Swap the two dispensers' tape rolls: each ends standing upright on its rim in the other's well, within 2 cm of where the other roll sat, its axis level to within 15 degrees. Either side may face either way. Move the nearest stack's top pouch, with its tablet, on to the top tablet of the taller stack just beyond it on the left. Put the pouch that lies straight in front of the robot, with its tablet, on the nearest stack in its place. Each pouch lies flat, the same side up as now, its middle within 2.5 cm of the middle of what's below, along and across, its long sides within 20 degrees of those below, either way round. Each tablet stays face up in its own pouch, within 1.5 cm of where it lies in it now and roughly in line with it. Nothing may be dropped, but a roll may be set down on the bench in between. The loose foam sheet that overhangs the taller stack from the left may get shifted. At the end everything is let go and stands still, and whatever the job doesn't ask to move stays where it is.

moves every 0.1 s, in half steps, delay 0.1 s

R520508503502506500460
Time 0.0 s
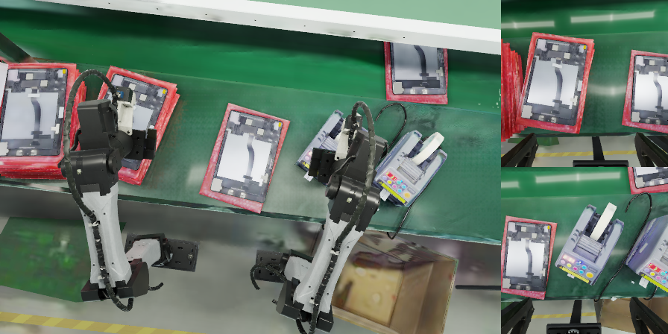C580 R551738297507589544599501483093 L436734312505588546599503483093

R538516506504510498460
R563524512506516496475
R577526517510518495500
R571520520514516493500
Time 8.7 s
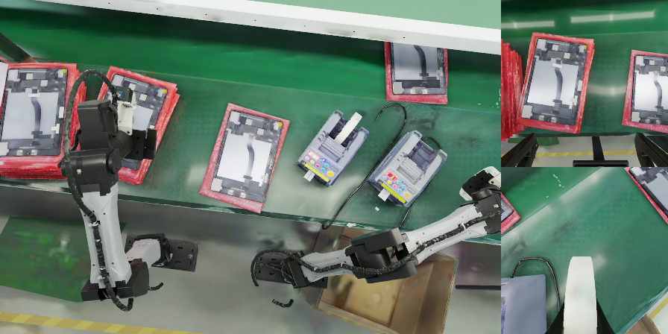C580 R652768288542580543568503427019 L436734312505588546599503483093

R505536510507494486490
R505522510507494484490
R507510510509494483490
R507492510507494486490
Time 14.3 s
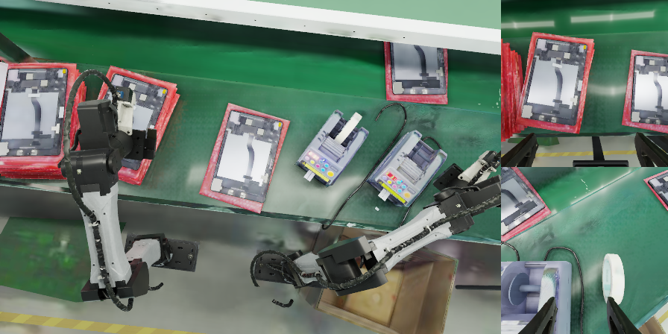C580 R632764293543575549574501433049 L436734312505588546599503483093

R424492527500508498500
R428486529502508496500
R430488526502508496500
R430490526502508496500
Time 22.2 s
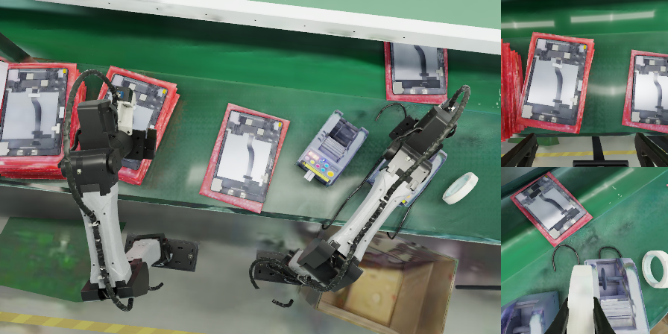C580 R603748316545577545571500429020 L436734312505588546599503483093

R560480492506494496490
R548478499506494496490
R546484493504496496490
R536486496504494496490
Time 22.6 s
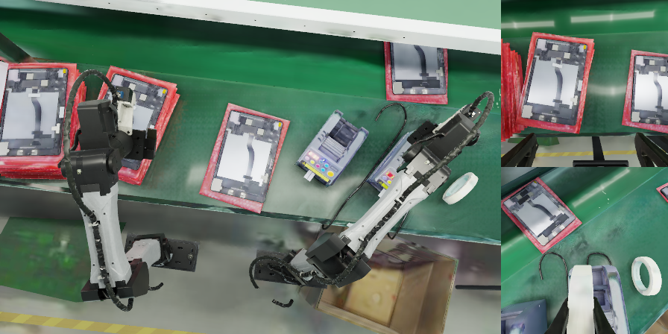C580 R614748314546577544569500428020 L436734312505588546599503483093

R530494500504494498490
R528504500504494498490
R522518501504496496490
R514526505506496496490
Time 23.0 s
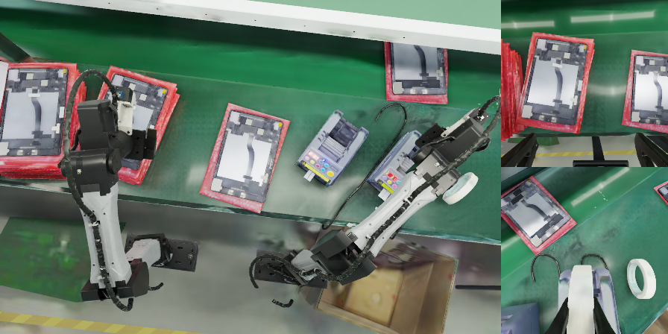C580 R619750312546577544569499428020 L436734312505588546599503483093

R506550508504496496490
R502558506506496496490
R504530506508496494490
R506516508509496491490
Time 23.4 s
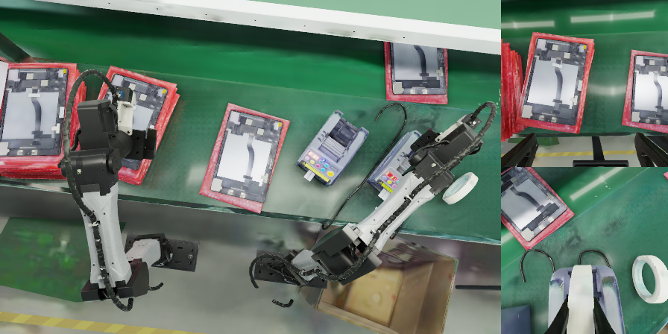C580 R620761311544579542569500428020 L436734312505588546599503483093

R506506508511496489490
R502518504509496491490
R502504504507496492490
R500496502508498494490
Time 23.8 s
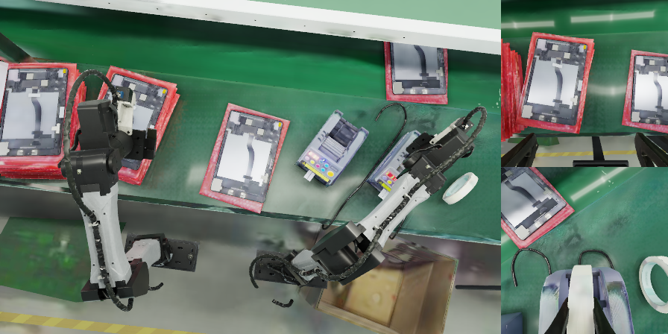C580 R620770312544578543570500429020 L436734312505588546599503483093

R500494500508498494490
R500498500506498494490
R500496500506498494490
R500494500506498494490
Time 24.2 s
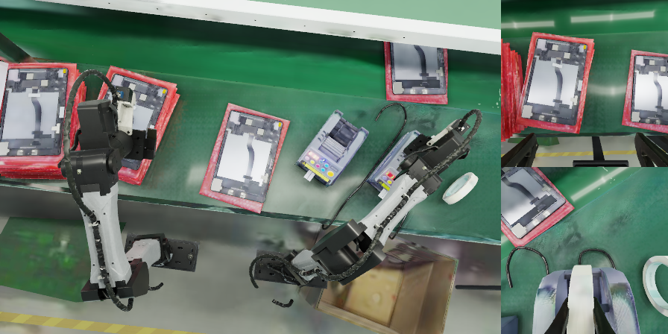C580 R620773312545578544570500429020 L436734312505588546599503483093

R498498498506498496490
R500504498504498496490
R500508500
R500506500
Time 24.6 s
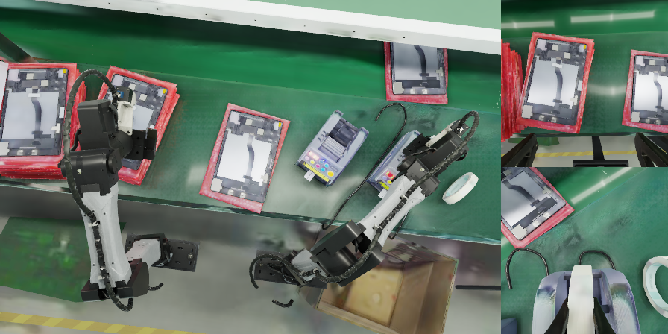C580 R620773312546576545570500429020 L436734312505588546599503483093

R500506500
R500506500
R500506500
R500506500
R500506500
R500506500
R500506500
R500506500502498500525
R500506500502498500525
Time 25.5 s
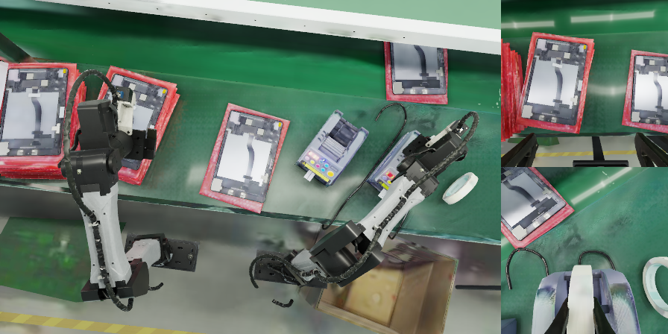C580 R620773312547576545570500429021 L436734312505588546599503483093

R500506500502498500521
hold
hold
R498504498
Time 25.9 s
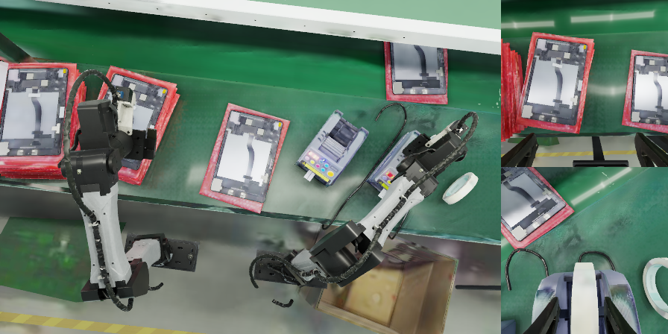C580 R620773312547576546570500429044 L436734312505588546599503483093

R498504498
R494482492
R489460489
R496432468500498500506
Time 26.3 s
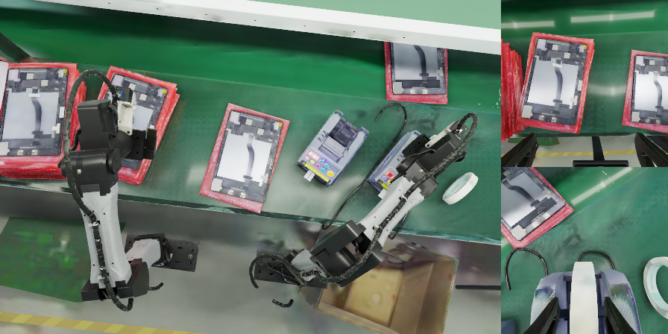C580 R620774312546576545570500429044 L436734312505588546599503483093

R505400450502498498506
R526404436504498494500
R538430429504496496500
R542470433502494500500
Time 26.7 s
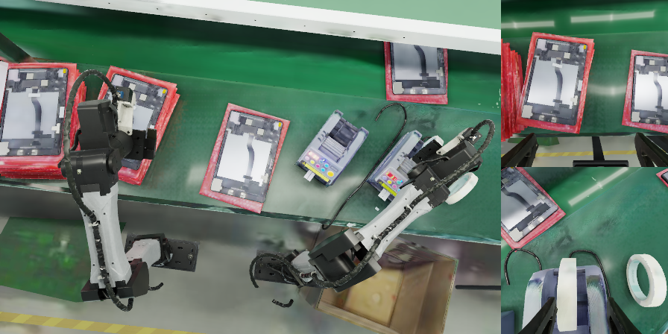C580 R623766306547576545569500428049 L436734312505588546599503483093

R544494439500492502500
R547500447500490502500
R549506453500490502500
R549518457500490500500
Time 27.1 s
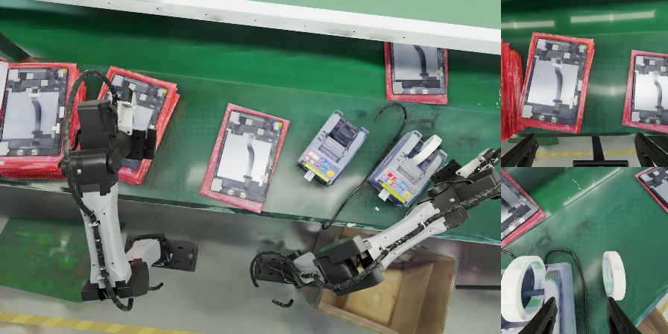C580 R634764292548576544567500426049 L436734312505588546599503483093

R548528461500490500500
R544532469502490500500
R535518486504490498500
R526514500504490494500
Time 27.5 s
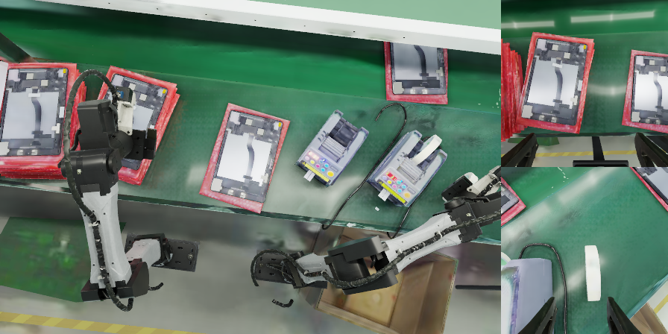C580 R641770284546577543568501426049 L436734312505588546599503483093

R519510509505490492500
R517516511506492494500
R511526509504494498500
R506534506
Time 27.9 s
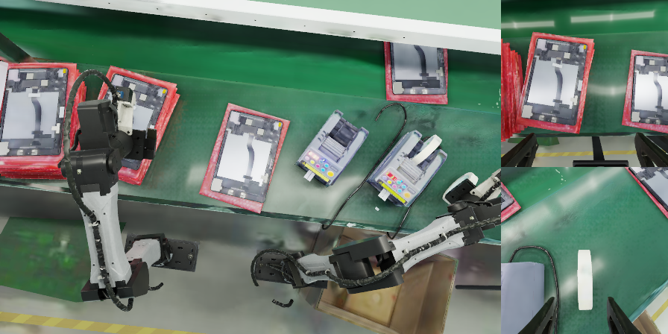C580 R645773284547576545569500428049 L436734312505588546599503483093

R504530502
R504522502
R504520502
R504522502
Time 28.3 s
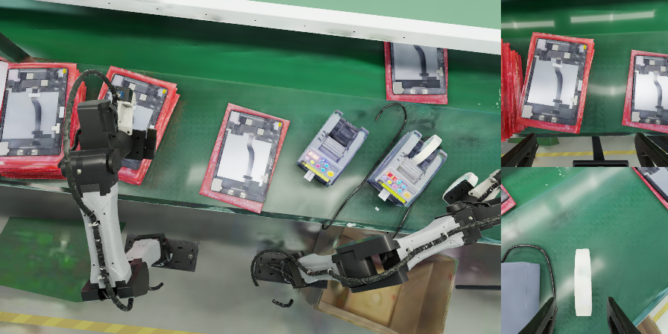C580 R646777283547576545569500428049 L436734312505588546599503483093

R502524504
R500518504
R498512504
R498508502
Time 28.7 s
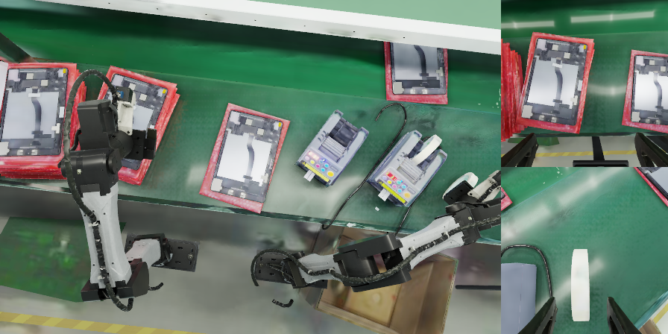C580 R647779283547576546569500428049 L436734312505588546599503483093

R496508502
R496508502
R494508502
R494508502
R494508502
R494508502
R494508502
R496508502
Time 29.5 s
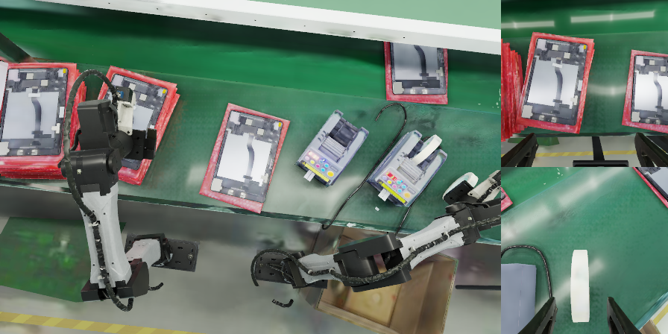C580 R647779284547575546570500428049 L436734312505588546599503483093

R498506502
R498504500
hold
hold
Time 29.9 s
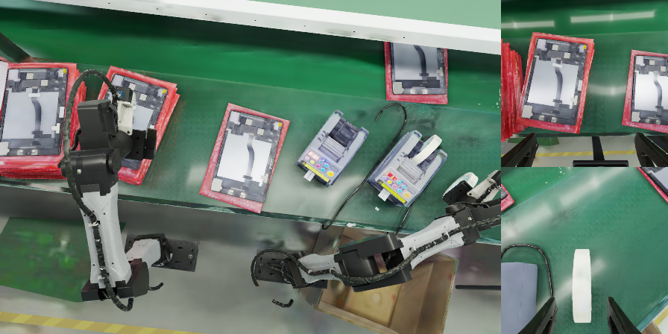C580 R646780284546575547571501429049 L436734312505588546599503483093

hold
R504516508500500500493
R511530515500500500493
R518546525
R522554529
R518542529
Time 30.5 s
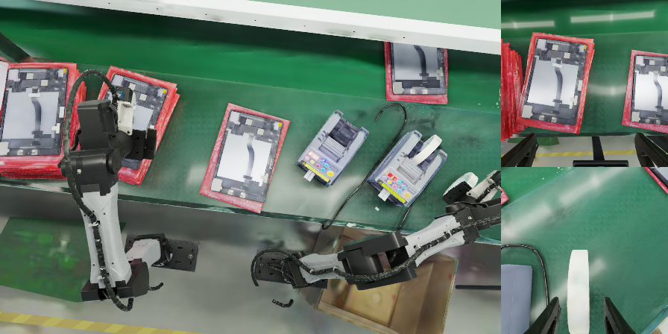C580 R648785285546576547571501429043 L436734312505588546599503483093

R516526527
R511506519500502496493
R509496511500504496493
R506494508
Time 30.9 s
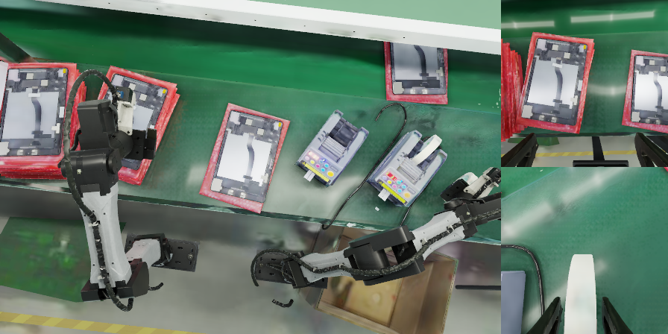C580 R649790287544576547572501430040 L436734312505588546599503483093

R506494508
R504494508
R504496508
R504496508500504500464
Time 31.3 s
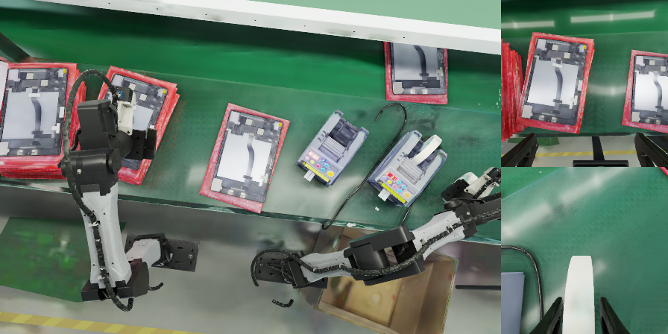C580 R650790287545576547572501430036 L436734312505588546599503483093

R503496508500504500464
R503496508500504500482
R503496508500504500482
R503496508500504500482
R503472508
